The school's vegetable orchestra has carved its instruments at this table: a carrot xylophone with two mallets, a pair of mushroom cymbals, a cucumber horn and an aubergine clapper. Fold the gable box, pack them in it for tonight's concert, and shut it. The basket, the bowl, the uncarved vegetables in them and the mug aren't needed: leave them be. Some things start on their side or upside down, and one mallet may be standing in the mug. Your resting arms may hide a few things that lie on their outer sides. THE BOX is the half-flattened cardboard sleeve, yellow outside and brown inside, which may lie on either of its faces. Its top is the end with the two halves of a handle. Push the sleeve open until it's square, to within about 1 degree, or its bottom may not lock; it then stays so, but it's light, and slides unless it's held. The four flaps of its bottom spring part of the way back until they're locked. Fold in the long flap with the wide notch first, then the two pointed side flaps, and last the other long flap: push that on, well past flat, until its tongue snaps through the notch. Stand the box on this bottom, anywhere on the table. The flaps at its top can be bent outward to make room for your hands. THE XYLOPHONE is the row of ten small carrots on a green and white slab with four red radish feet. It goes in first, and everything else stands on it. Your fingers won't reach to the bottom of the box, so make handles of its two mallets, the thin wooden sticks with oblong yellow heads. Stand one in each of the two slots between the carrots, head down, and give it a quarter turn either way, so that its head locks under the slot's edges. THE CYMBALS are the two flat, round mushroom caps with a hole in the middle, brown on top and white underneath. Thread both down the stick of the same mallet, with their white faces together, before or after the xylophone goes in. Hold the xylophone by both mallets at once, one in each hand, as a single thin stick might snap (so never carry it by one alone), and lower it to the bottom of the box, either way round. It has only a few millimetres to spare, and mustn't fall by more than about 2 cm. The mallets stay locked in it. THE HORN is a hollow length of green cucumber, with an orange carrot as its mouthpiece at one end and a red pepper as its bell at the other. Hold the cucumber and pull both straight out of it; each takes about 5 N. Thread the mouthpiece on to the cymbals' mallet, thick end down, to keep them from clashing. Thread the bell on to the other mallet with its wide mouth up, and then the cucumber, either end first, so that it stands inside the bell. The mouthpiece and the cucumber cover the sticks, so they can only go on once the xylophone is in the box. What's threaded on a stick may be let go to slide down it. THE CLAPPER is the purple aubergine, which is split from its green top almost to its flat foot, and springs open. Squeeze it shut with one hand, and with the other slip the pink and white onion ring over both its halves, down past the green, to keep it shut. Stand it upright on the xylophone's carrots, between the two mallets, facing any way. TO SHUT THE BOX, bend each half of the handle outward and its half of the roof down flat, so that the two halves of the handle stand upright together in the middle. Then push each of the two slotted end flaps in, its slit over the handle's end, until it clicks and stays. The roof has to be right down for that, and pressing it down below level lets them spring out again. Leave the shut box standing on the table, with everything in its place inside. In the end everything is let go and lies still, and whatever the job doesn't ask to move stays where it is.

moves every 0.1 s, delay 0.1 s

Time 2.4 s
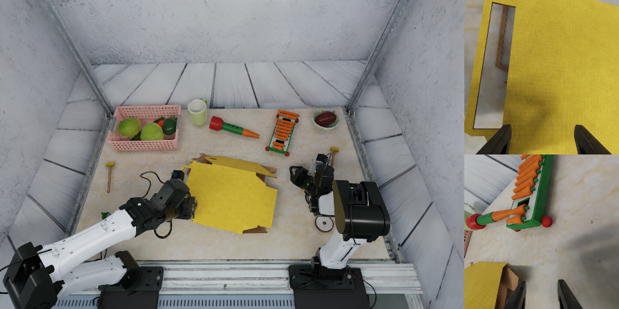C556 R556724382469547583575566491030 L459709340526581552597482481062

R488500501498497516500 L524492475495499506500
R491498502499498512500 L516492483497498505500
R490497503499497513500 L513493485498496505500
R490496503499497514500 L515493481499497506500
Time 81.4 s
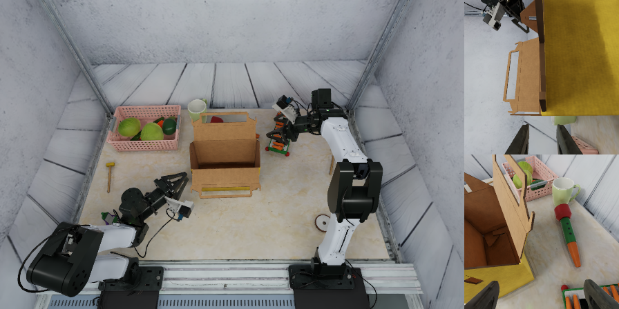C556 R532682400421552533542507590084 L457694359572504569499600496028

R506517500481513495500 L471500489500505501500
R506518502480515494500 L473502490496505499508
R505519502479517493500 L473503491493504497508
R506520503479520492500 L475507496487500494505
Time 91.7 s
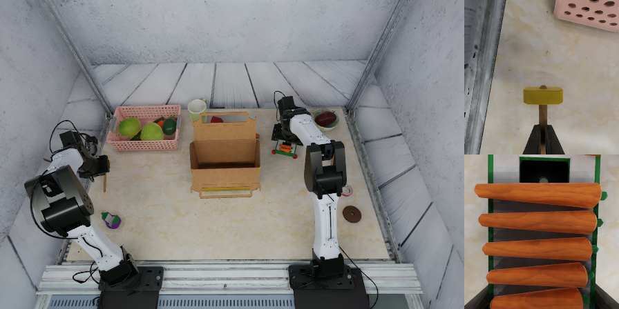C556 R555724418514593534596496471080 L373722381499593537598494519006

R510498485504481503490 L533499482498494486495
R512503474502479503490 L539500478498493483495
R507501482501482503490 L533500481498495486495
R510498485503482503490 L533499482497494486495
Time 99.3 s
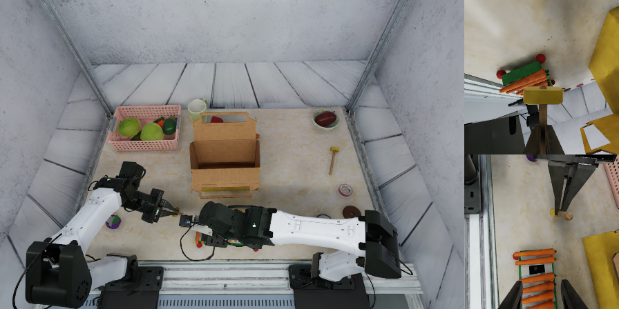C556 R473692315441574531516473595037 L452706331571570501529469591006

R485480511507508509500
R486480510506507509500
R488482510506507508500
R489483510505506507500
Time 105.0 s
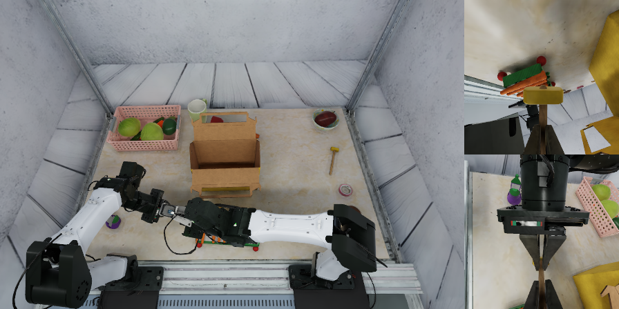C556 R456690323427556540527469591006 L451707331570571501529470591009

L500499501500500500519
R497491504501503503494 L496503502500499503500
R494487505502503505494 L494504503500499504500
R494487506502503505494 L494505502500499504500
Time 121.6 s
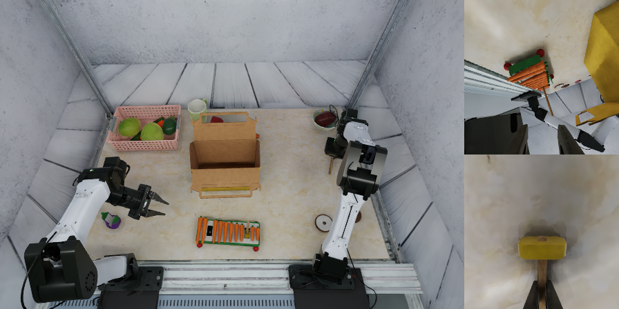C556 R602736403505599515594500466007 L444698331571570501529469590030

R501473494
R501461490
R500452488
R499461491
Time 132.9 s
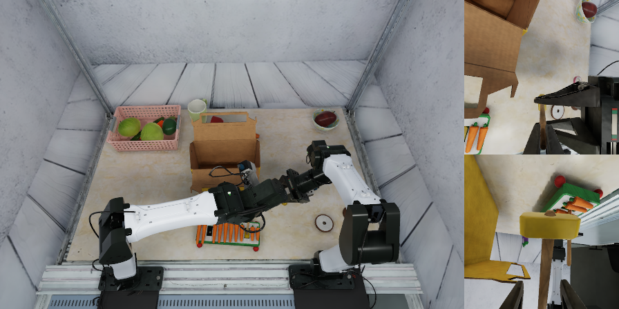C556 R530695339423563487523508403034 L525683337540571558582444512007

R531487497502499493500 L498497500
R519490479504495489500 L499497500
R507494463506492484500 L500496500
R502497466514483488500 L499497485499501502495
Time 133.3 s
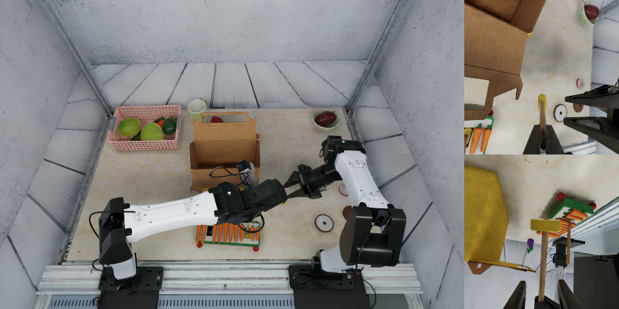C556 R539691341429570494522514403030 L523684338538571559583445512007

R501502475518476493500 L498497470498502505495
R503510488519470497500 L498496458497503507495
R501513493514474499500 L498497465497502506495
R500511493518470500500 L492501467497501508495
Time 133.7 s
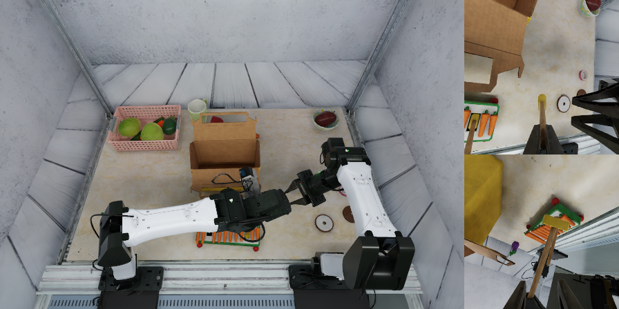C556 R539688335435576497541531414030 L524682329538573557585449509007

R499510493521467501500 L488506466498500511495
R499509493524463501500 L486507463498500512495
R499509494527459502500 L479507461498502513495
R499509494530456502500 L469507465498502514495
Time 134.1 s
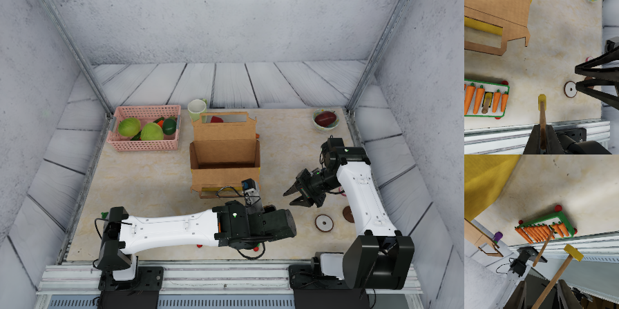C556 R539688335436577497559547434030 L522681319534576555589455507007

R498508494528459502500 L465505474498501513495
R498508494527460503500 L458501481498501512495
R498508494527460503500 L451498485498501511495
R498508494528460503500 L445497486498501511495
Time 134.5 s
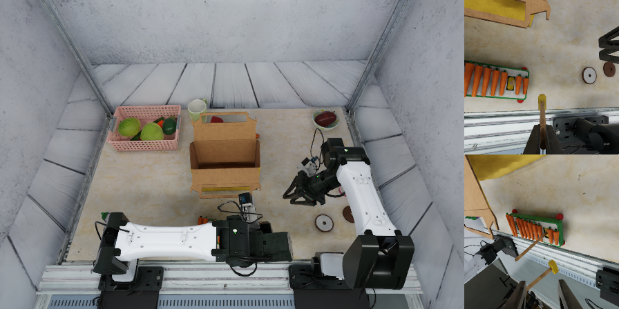C556 R539688334436577496575561476030 L516684309526581552595468503007

R498508495520469502500 L458498490498501508495
R498508495521468502500 L459502494497502509495
R498507495525464503500 L456507499497502512495
R498507495525463503500 L454508500496503513495
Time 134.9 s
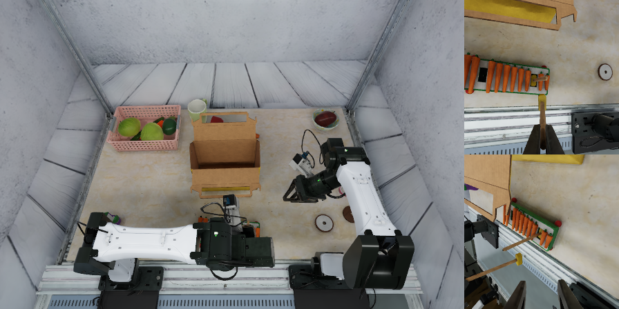C556 R539688334436577496576563517030 L503682306521583552597475501007

R498507495527461503500 L455508508495504513495
R498507495528460503500 L457510518495504513495
R498507495528460503500 L459512523495504513495
R498507495527461503500 L463514523494506513495
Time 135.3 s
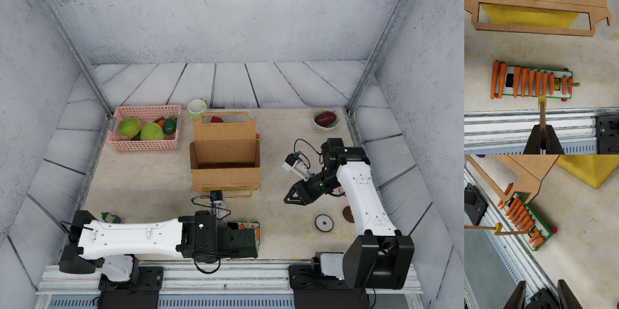C556 R539688334437577496559552562030 L490684311512586550599487500007

R498507495525463503500 L469514520493507511495
R498507495522467503500 L474512518493507509495
R498507495518472503500 L480510514494506507495
R498507495514477502500 L485508509495506505495
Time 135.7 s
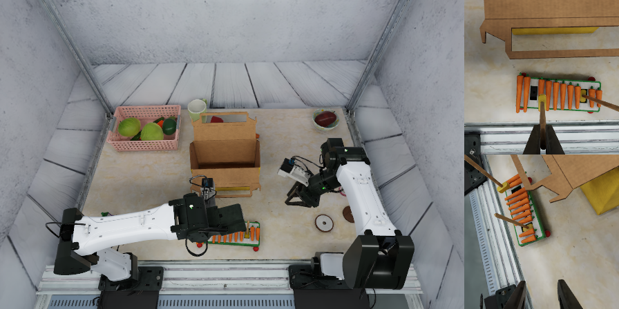C556 R539688333437577496533532589030 L480687320503588547600498497006

R498507495513477502500 L490511504495505503495
R498507495513478502500 L492513500496504502495
R498507495512479502500 L494513499496503500495
R498507495511481502500 L496511499497502499495
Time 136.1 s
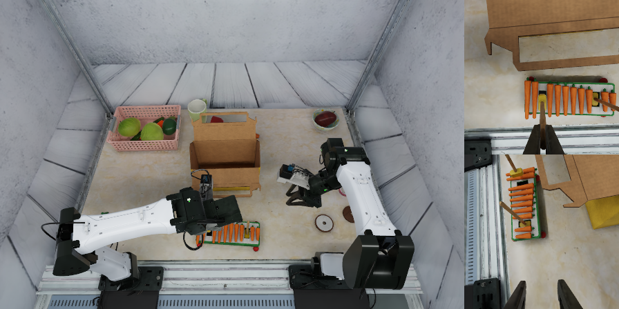C556 R539688333437577496514516598030 L478690323500589545600503493006

R498507495510482502500 L496510499497501499495
R498507495509482502500 L497510499497500499495
R498507495509483502500 L496510499497500499495
R498507495505487501500 L496508499497500499495
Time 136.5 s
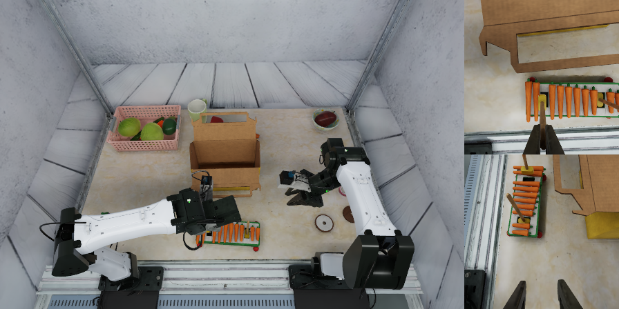C556 R539688333437577496498503600030 L477693324500590545600504492006

R498507495501491501500 L497505498497500499495
R498507495499495501500 L498502497497500498495
R498507495497496501500 L497502496497500498495
R498507495497497501500 L497502496497499498495
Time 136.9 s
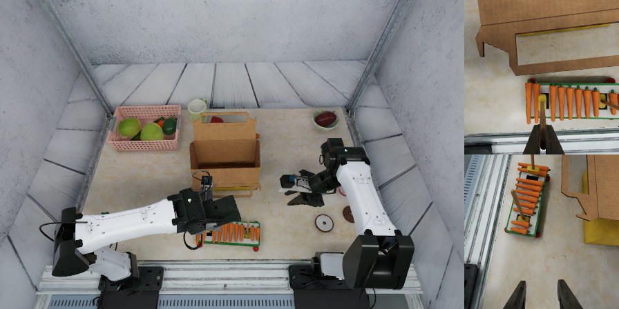C556 R539688333437577496491498600030 L477694324500590544600504491006

R498507495496498501500 L497502496497499499495
R498506495496498501500 L497502497
R498504496497499501500 L498502498
R498501497 L498502499
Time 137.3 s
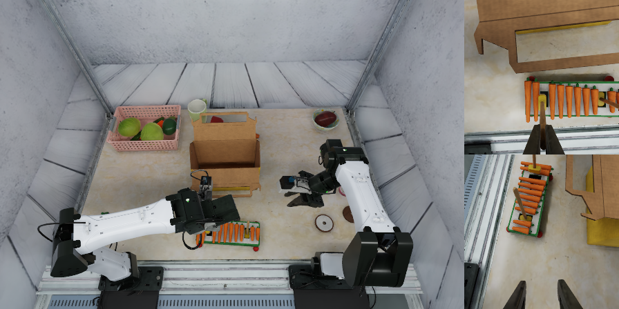C556 R539690332437577494489499599030 L477694323501590543600503491006

R498500497 L498501499
R499499498
R499499498
hold
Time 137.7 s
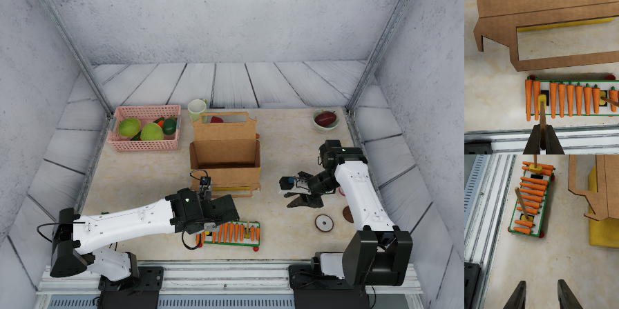C556 R539690332437577493489500599030 L476694323501591542600503492006

hold
hold
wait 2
L507500498505501504495
L514500495509501508495
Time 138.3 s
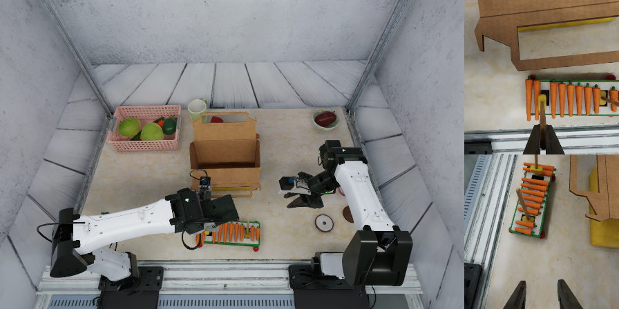C556 R539690332436577492489501599030 L476694323501591542600503492006

L514504497509501508495
L512506501508500506495
L505507505506499502495
L503509506505499501495
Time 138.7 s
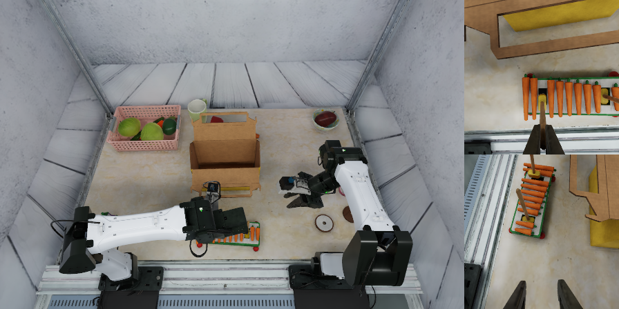C556 R539690332436576492489501599030 L479696321496589546599510490006

L504510503504500501495
L507507501504500501495
L505504504501500498495
L501503507498500496495
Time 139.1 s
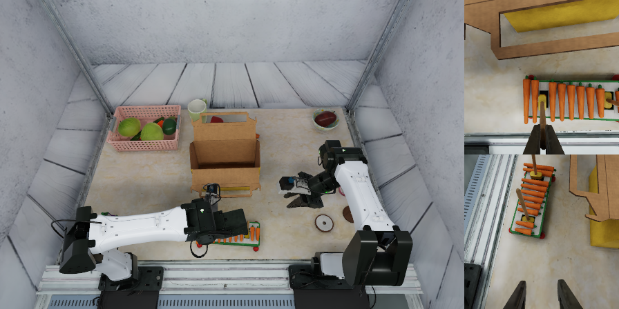C556 R539690332436576492489501599030 L479698321495588547599510492006

L497503509496501494495
L496503509494501492495
L499502506495503494495
L502505502497504497495
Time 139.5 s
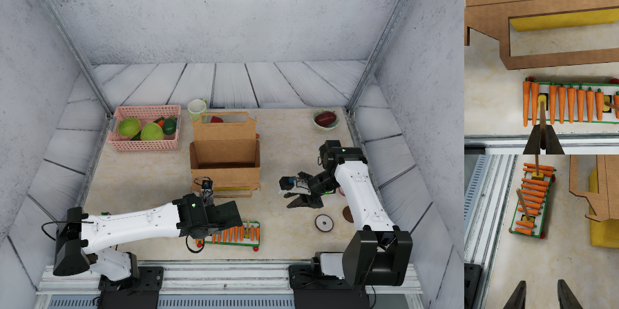C556 R539690332436576492489501599030 L477698323499589545600504494006

L504508500499504499495
L504509500499503500495
L504511501
L505514501
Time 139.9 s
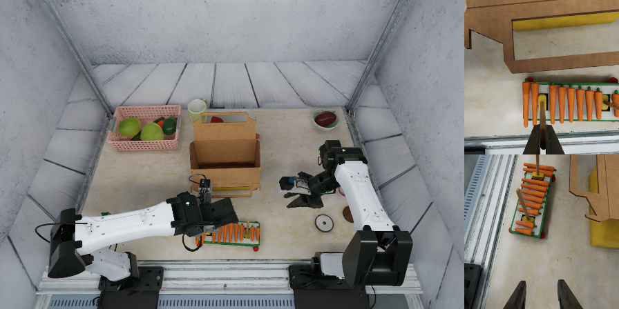C556 R539690332436576492489501599030 L476698324502590543600501493006

L504515501
L505515501
L505515501
L505515501
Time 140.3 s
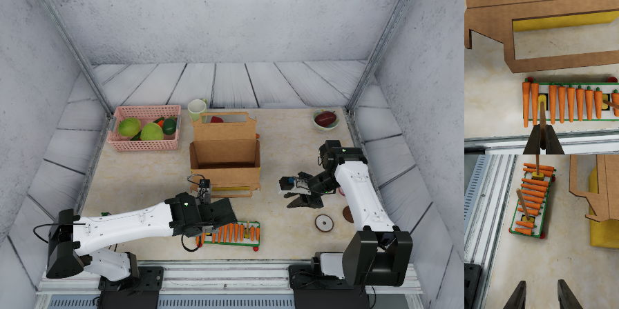C556 R539690331436576492489501599030 L476698324503590544600500492006

L505515501
L505515501
L505515501
L505515501
L505515501
L505515501
L505515501
L505515501
L505515501
L505515501
L504507501499500501495
L503499500500500500495
L503499500
L503500500
L503501500
L503502501
L503503500
L503505500
L503507500
L503510500
L503512500
L504515501
L504515501
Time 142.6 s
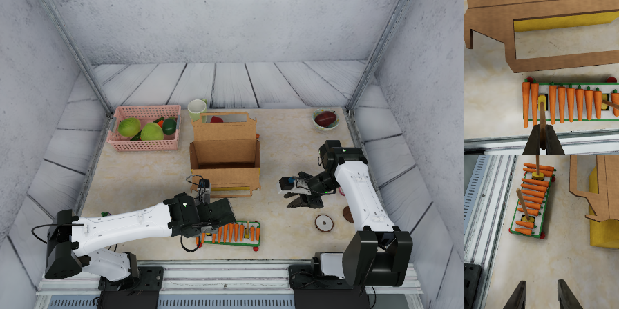C556 R539690331436576492489501599030 L476698324504590544600500492007

L505515501
L505515501
L505515501
L505515501
L505515501
L505515501
L505515501
L505515501
L505515501
L505515501
L505515501
L505515501
L505505501
L505494501
L506494501498501502495
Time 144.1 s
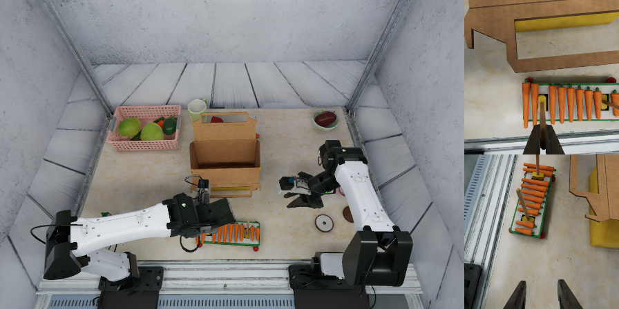C556 R539690331436576492489501599030 L476698324505590544600499492007

L507495501498501503495
L506499501498501502494
L505502501
L505502501
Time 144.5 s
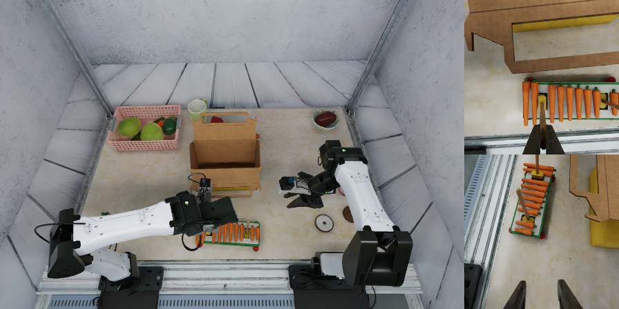C556 R539690331436576492489501599030 L476697324503590543600501492007

L505500501
L505500501
L505500501
L505500502
L505500502
L504499501
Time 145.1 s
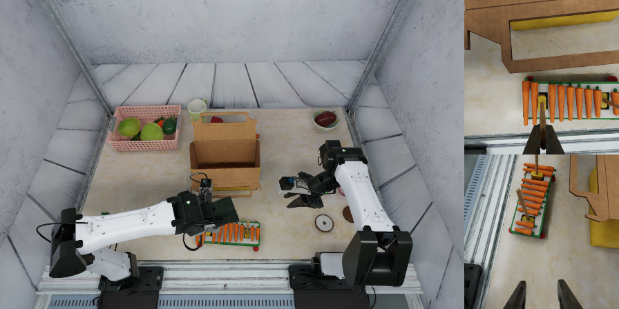C556 R539690331436576492489501599030 L477698324502591542600502492007

L502499501
hold
hold
hold
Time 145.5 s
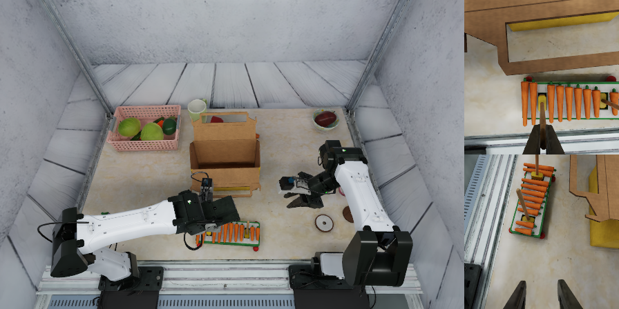C556 R539690331436576492489501599030 L477698324502591542600502491007

L502500501
L502500502
L502500502
L501500502
hold
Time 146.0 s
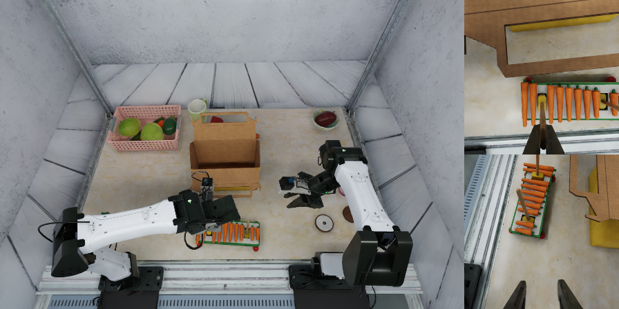C556 R539690331436576492489501599030 L477698324502591542600502491007

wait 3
L501502500
L501505500
L500507500
L499510499
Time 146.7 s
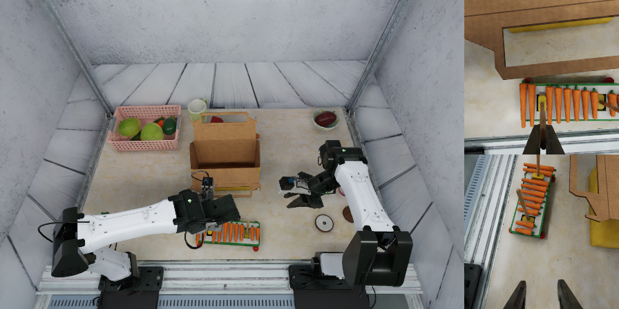C556 R539690331436576492489501599030 L478698325503591542600501491007

L499513499
L499515499
L499515499
L499514499
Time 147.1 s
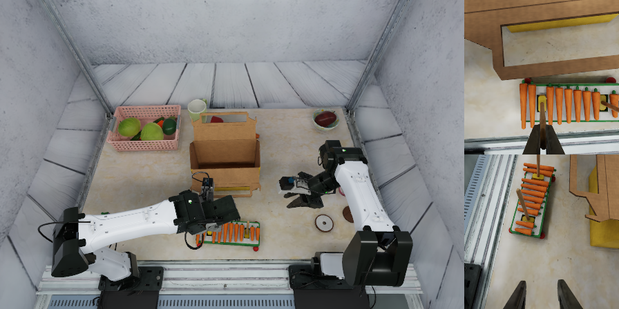C556 R539690331436576492489501599030 L478699325503590542600501491007

L499514499
L500514499
L500514499
L500514499
L500514499
L500514499
L500514499
L500514499
L500514499
L500514499
L500514499
L500514499
L494513497501500496495
L488511495503500491495
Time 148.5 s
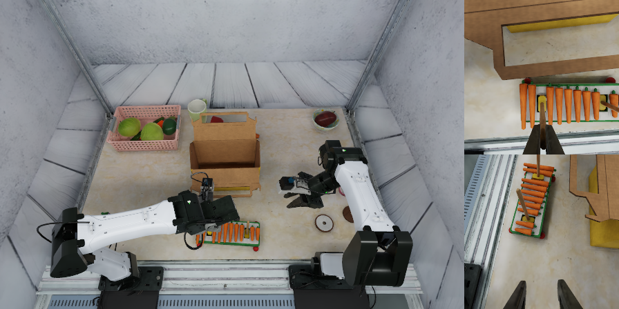C556 R539690331436576492489501599030 L478699325504590543600500491007

L484510493504499487494
L483507493504499486494
L488502494503499489494
L490498494502499494494
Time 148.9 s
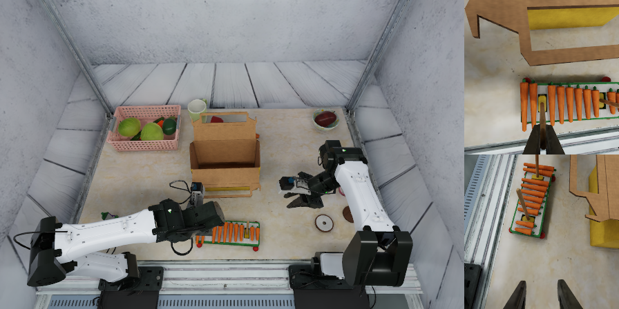C556 R539690331436576492489501599030 L474700323514588546599489490007

L492498493
L492501493
L491501494
L492502495
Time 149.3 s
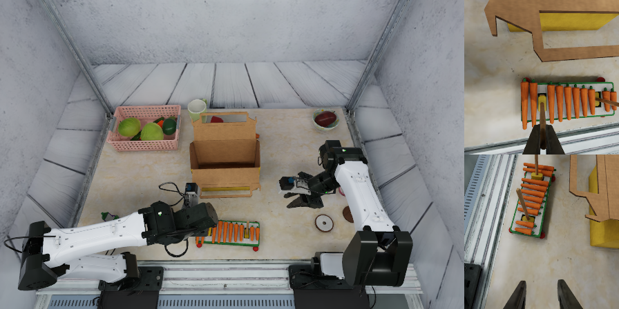C556 R539690331436576492489501599030 L472699322519586547598484491007

L495504497500500503494
L499505499499500505494
L502507500499500507494
L504507501498500508494
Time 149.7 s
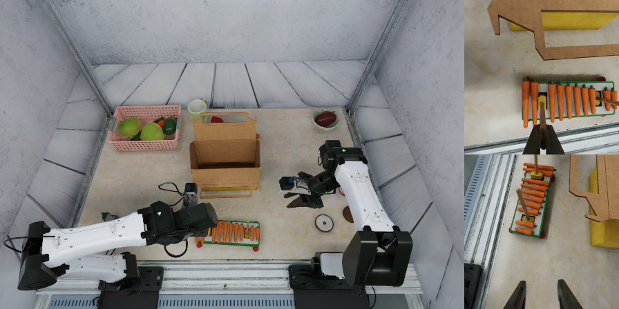C556 R539690331436576492489501599030 L472698322517587547598485491007

L505509502498500509494
L504507501497500508494
L505504501498501507494
L504503500498501507494
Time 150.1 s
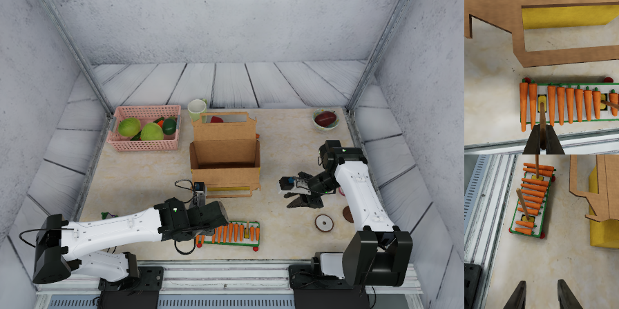C556 R539690331436576492489501599030 L475701323510589545599493491007

L504502500498501506494
L504502501498501506494
L504502501498500505494
L503501501499500504494
